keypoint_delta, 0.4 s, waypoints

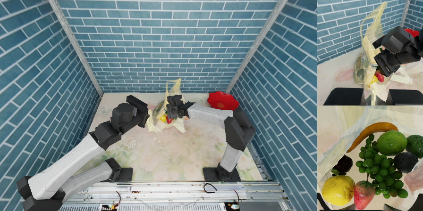R 112 702 477, -13 79 60, 98 1 19, 50. L -52 518 355, 54 36 76, 81 1 -58, 6. Camera 787, 1 77 64, 100 -1 0

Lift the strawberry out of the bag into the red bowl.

R488513497499497506509498502 L500500500495500504505500496
